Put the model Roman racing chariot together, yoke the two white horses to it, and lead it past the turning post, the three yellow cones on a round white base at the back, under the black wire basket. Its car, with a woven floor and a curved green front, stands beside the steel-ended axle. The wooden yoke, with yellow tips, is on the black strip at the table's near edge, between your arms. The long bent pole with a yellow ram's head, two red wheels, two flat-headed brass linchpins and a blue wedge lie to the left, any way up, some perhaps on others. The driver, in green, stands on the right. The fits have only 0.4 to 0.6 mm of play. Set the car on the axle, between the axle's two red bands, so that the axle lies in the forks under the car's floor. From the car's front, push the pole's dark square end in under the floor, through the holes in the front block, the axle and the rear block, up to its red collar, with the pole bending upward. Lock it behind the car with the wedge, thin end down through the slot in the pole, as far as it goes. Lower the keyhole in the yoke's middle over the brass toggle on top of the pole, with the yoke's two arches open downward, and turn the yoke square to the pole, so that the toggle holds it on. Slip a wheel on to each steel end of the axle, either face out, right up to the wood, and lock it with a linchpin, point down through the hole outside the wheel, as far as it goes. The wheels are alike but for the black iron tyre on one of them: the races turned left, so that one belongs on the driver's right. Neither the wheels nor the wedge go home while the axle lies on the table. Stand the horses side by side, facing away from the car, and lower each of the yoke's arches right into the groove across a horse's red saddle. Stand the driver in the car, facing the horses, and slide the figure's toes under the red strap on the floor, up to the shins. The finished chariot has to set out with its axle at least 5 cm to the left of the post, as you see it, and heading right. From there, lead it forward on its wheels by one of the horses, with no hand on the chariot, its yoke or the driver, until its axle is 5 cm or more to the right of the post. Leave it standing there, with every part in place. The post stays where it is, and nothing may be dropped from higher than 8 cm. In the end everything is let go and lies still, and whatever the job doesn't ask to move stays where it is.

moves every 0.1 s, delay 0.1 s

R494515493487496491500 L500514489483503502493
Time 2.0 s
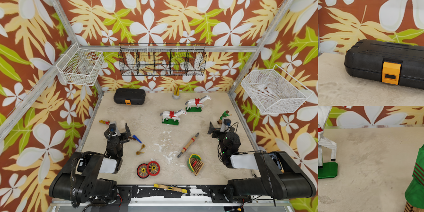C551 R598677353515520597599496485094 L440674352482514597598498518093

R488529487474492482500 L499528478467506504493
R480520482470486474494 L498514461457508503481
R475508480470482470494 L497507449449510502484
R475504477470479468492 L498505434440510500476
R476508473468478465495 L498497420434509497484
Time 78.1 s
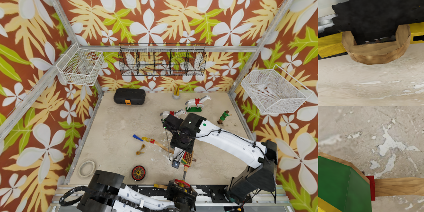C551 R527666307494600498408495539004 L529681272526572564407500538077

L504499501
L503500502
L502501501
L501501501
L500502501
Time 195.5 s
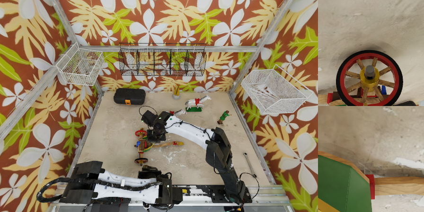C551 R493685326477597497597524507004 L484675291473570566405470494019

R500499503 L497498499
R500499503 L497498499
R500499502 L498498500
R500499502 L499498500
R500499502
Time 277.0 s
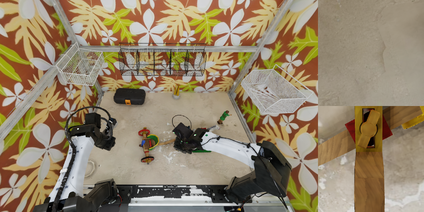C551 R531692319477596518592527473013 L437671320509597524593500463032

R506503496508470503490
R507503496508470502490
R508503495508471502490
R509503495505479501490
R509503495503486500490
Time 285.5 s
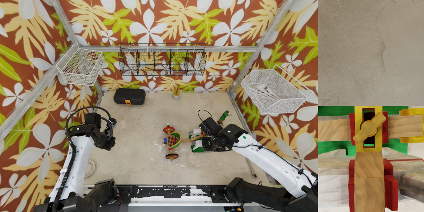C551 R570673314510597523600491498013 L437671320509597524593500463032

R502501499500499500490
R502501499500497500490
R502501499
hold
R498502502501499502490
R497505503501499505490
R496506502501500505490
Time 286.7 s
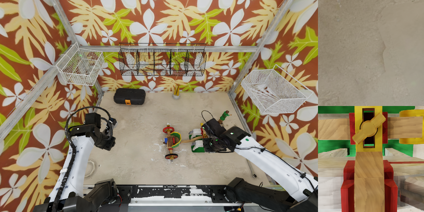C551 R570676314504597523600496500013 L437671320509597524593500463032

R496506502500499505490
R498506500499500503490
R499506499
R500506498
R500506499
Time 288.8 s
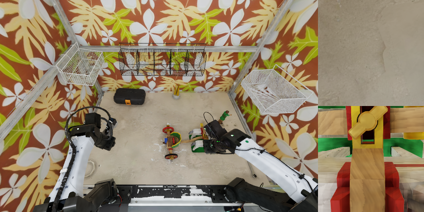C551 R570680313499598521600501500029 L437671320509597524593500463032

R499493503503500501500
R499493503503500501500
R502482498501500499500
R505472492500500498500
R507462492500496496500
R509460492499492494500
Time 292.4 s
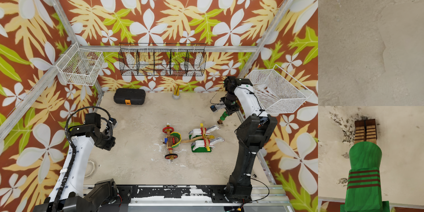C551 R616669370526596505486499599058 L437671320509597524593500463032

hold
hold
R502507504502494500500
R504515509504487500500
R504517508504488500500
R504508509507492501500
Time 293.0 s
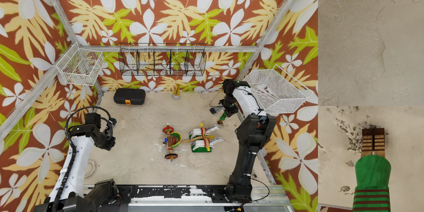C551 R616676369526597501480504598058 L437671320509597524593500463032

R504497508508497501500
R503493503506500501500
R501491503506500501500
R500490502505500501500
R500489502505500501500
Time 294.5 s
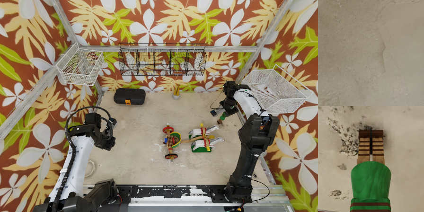C551 R617677369525597507476499597035 L437671320509597524593500463032

hold
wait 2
R498492496498502500490
R495483491497504500490
R483482493498508500490
R474487495498511499490
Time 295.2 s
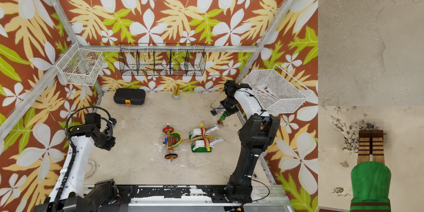C551 R617674369525597507478499597035 L437671320509597524593500463032

R475496495497509499490
R474505496497507498490
R480513497496507498490
R483516498496507498490
R485516499496505498490
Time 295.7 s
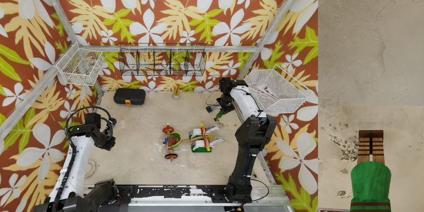C551 R608670369525597507485496599035 L437671320509597524593500463032

R489517501496503498490
R494518502496501498490
R497519502496500498490
R498519503497500498490
R498520502497500498490
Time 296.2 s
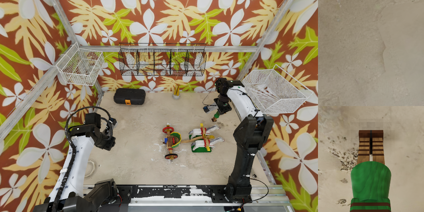C551 R605671370525597507487497599035 L437671320509597524593500463032

R498520502497500498490
R498519501497500498490
R498518500496499497490
R498515500497500498490
R498513500497500498490
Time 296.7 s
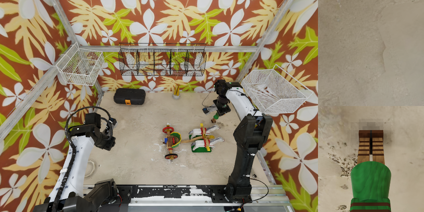C551 R605675370525597506487498599035 L437671320509597524593500463032

R497512500497500498490
R497511500497500498490
R497511500497500498490
R497511500497499498490
R498511500497500498490
R499509500
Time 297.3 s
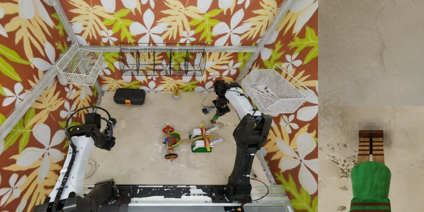C551 R605676370526596505486499599035 L437671320509597524593500463032

R500505500
hold
hold
hold
R500500500500500500526
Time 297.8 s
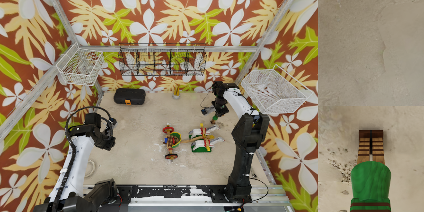C551 R604678370527596503487500599035 L437671320509597524593500463032

R500500499500500500526
R500500500500500500523
hold
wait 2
R500489493497500500500
R500479487494500500500
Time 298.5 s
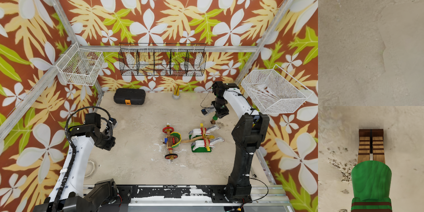C551 R605677370527596503487501599060 L437671320509597524593500463032

R497469492497499504500
R494465497500498507500
R495479503506498516500
R498493507510497525500
R506504498507499522500
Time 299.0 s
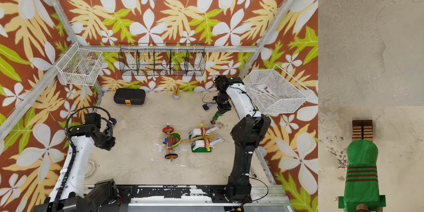C551 R603669371521598506486497599060 L437671320509597524593500463032

R512498494507501516500
R504487498508500509500
R498483502508498506500
R495483504508497504500
R496484502506498504500
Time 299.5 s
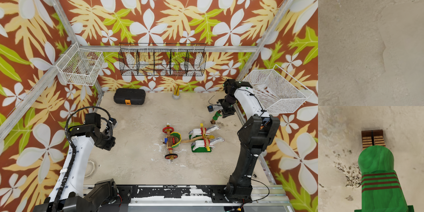C551 R607673368507600506491495599060 L437671320509597524593500463032

R497485501506498503500
R497484501505498503500
R498485501505498502500
R499490501503499501500
R500496501
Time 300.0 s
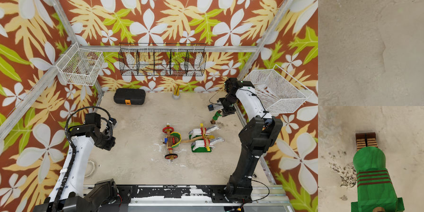C551 R606670368505599511489490599060 L437671320509597524593500463032

hold
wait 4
R494505500498498510500
R487509499496496520500
R487513501495496524500
R488520501494497525500
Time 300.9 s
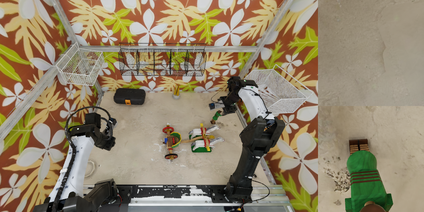C551 R605668370495599514488486598060 L437671320509597524593500463032

R491526502494498518500
R493527502495498511500
R494525500495499505500
R494525497495499502500
R495523495494500502500
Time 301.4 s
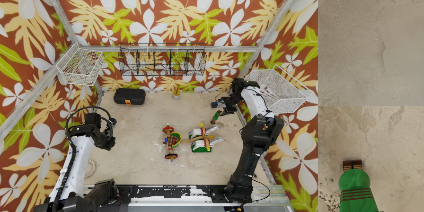C551 R604672371480597513489485598060 L437671320509597524593500463032

R496519496495500502500
R497514498496500501500
R497514498496500501500
R497514497496500502500
R497514497495500502500
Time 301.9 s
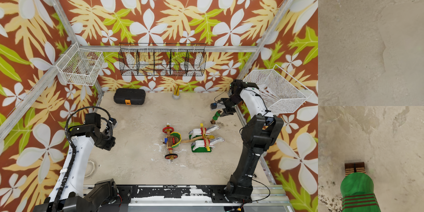C551 R604674371480597512489486598060 L437671320509597524593500463032

R497513497496500501460
R497510497496500501460
R498506497498500501460
R498505497498500501465
R498505498498500501465
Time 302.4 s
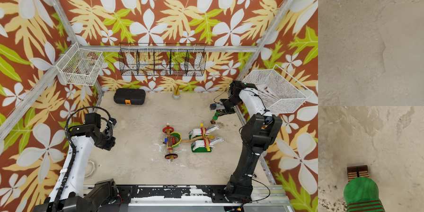C551 R604676371479597510489488599036 L437671320509597524593500463032

R498505498498500501465
R498505498
R498505498
R498504498
R498504498
R498504498
R498504498
R499504498
R499504498
R498504498
R498504498
R498504498
R498504498
R499504498
R496493494497501501490 L516500508506507493500
R494483491495502501490 L533500516513515486500
R481473491496504500490 L551501521520524479500
R468465494498505498490 L563500523525530475500
R454461495501505497490 L567497523528533474500
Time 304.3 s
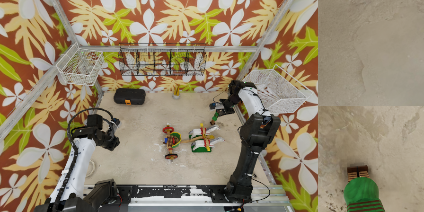C551 R601675369478597505491492599036 L445673323525592530588492452032

R448461495502506496490 L567495522530534474500
R450461492503507495490 L564493521530534475500
R454458490505508495490 L562492519530534476500
R456454491509508496490 L560492517529534476500
R457451492513508497490 L558494515528535476500
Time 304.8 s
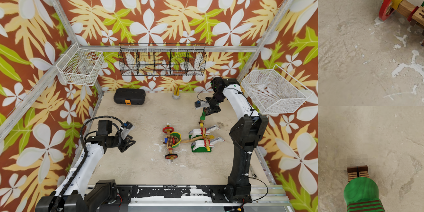C551 R577670368479598501491497600036 L468676327563570535559487420032

R457446490518508499490 L557494512528535476500
R456446488520508501490 L556492510528535475500
R458449482518509502490 L553493506526534475500
R459452481516509502490 L548495503524532476500
R461455477513509502490 L535499499515523483500
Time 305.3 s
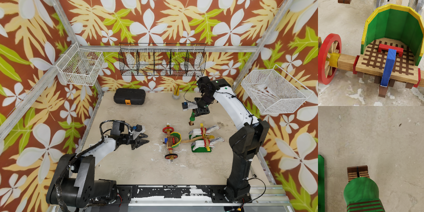C551 R556660360480598509494489599036 L488681330589543516520494402032

R463457473510509502490 L523502498508515489500
R466456470509509503490 L512496499506509493500
R468456467508509503490 L507493501505506495500
R472454463507509502490 L505492501504504496500
R475453460506510502490 L504493500504504496500
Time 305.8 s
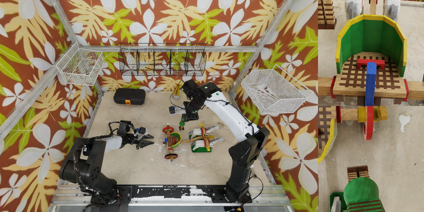C551 R537654346481598511497489599036 L495684329594534505506498400032

R477451467507507503490 L504494499503503497500
R477451471507503504490 L504495499503503497500
R474457471506503506490 L503496500502503498500
R471470474504505506490 L502497500
R485493485502506502490
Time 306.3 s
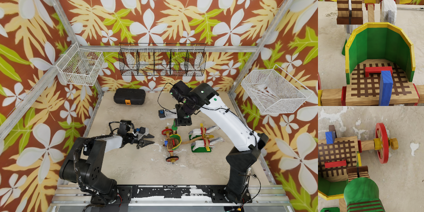C551 R524642333479597514498485599036 L496682330595531504504501400032

R496505496503505501490 L500501498
R503509505505504502490 L500502498
R501502510509503505490 L500502498
R501488510511503508490 L500502499
R503482508511503508490
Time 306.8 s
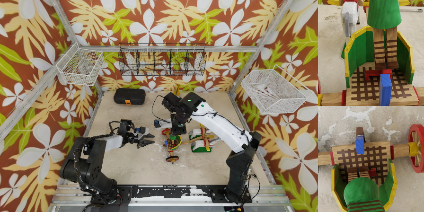C551 R522655327486599505499495600036 L496682329595531503503501400032

R503477508511503507490
R502475509510503507490
R501473510511503507490
R501473510510503506490
R502473509510502506490
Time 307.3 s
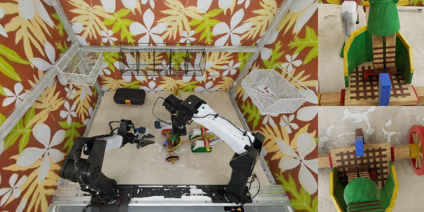C551 R522657327485599506499494600036 L496682329595531503503500400032

R502473509510502506490
R502474508509502506490
R501480507507502505490
R500489506504501503490
R499499504
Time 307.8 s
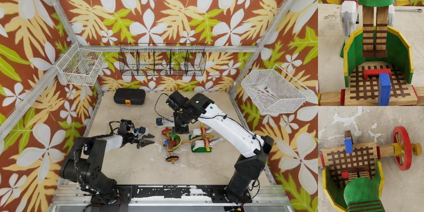C551 R523650329480597514501486599036 L496682329595531503503500400032

R499503502
R499503501
R499503501
R499503501
R499503500
R499503500
R499503500
R499503500
R499503500
R499503500
R499502500
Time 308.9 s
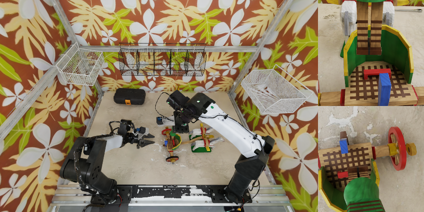C551 R523649329480597515502485599036 L496682329595531503503500400032

hold
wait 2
R497500495500496501490
R495500490500492502490
R493504490500492502490
R494507490500493502490
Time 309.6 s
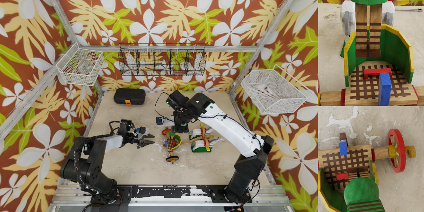C551 R522650330479597515500485599036 L496682329595531503503500400032

R495507491501495502490
R495505492501497503490
R496501492502498503490
R497497493502499504490
R499496491502498503490
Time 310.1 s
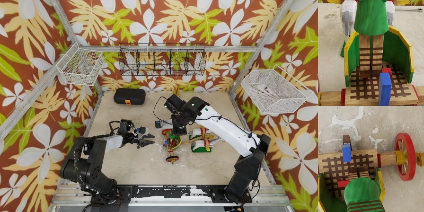C551 R521656329480597513496486599036 L496682329595531503503500400032

R501496490501498502490
R502498489500498501490
R501496489
R501494489
R501493490
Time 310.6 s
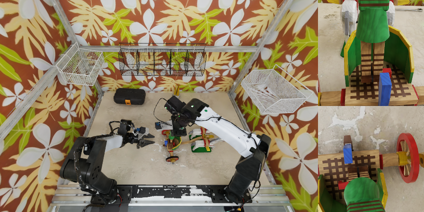C551 R521658329480597512496487599036 L496682329595531503503500400032

R501493490
R501492490
R501492491
R501492492
R501496495
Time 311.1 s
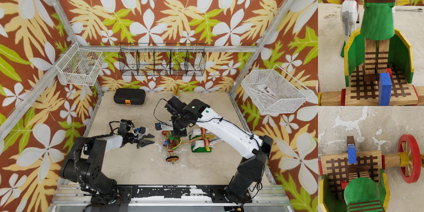C551 R521657327479597513495486599036 L496682329595531503503501400032

R500500497
R500503498
R500503499
R500503500
hold
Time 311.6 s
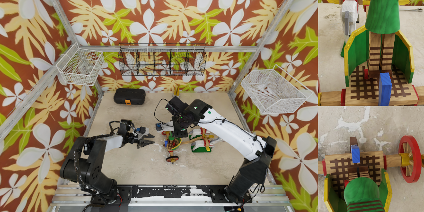C551 R521656326478597513495485599036 L496682329595531503503501400032

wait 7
R497504501
R494507501500501501490
R493508500
R492509500
R493507500
R493505501500501501490
R495503502
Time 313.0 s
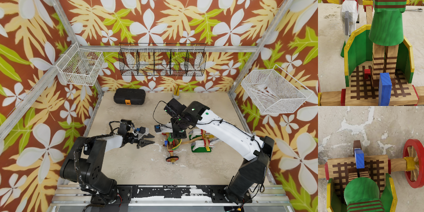C551 R520658326478597512494486599036 L496682329595531503503501400032

R496502502
R496504503
R495505503
R495507503
R497510502
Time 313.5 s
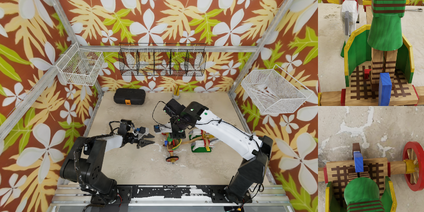C551 R519659326478597512494486599036 L496682329595531503503501400032

R499511501
R500510500
R499506500
R498502501
R501501501
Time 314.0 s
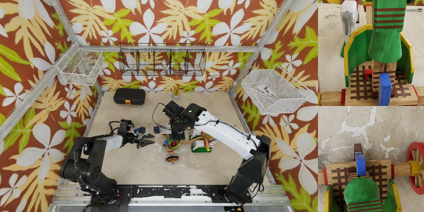C551 R519662326479597512494487599036 L496682329595531503503501400032

R503501502
R505501502
R506500503
R506500503
R507500502
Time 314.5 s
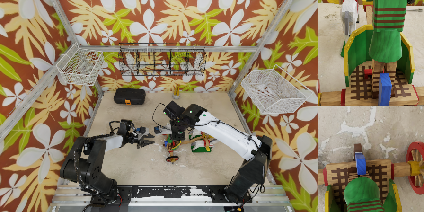C551 R519662326478597512495487599036 L496682329595531503503501400032

R507500502
R507500502
R506500502
R506500502
R506500502
R506500502
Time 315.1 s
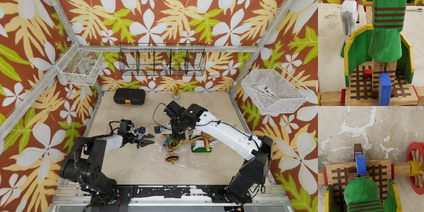C551 R520662326477597512495487599036 L496682329595531503503501400032

R506501502
R505501502
R504500502
R504501502
R503501501
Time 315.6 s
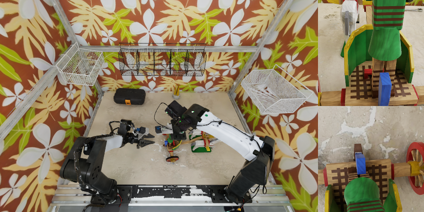C551 R520662326476596512495487599036 L496682329595531503503501400032

R503500501
R503500501
R502500501
R502500501
R502500501
R502500501
R501500501
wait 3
R499500501
R496500500
R495500500
R494500500
R494500500
R494500500
R496500501
R498500501
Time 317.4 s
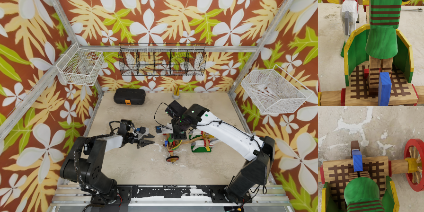C551 R521662326478597513495486599036 L496682329595531503503501400032

R500500502
R500500501
R502500501
R503500501
R503500501
R502500501
R502500501
R502500501
R502500501
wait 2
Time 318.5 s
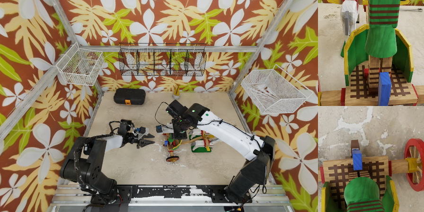C551 R521662327477597512495486599036 L496682329595531503503501400032

hold
hold
hold
R501500500500500499519 L508499503502495499500
R501500500500500499519 L516498506504490499500
R505491495498500498518 L522499500504489499500
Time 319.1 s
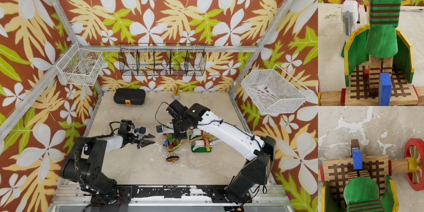C551 R522662327478597513495486599045 L497683328595531504504499400032

R505480486495500498500 L524493500505488498500
R504468486495499499500 L521491503505491498500
R504461490497498499500 L517493504505494498500
R520474499499498495500 L512494507504496499500
R536489507500498489500 L508499504502498500500
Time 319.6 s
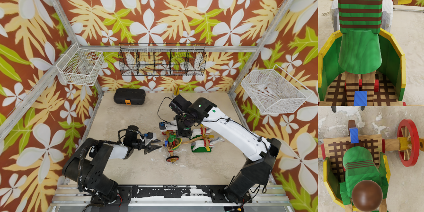C551 R527652327482597515495484599054 L506685324595531509510499400032

R557507513498499483496 L505501502
R567511516499498481500 L502501503
R571513514497498481495 L506498506502498500500
R571510512496498481500 L510498509503497499500
R567506511495499483495 L514497509503497499500
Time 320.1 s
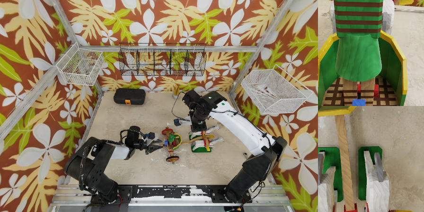C551 R553656334506599513496488599049 L508686323594532509510498401032

R566506511493500484500 L515495511503497499500
R558507509491500486500 L515492512504497499484
R550509508490501488500 L514491513505497499484
R529511506491500493500 L513493512504498499488
R512510505493501498500 L514494509504498499500
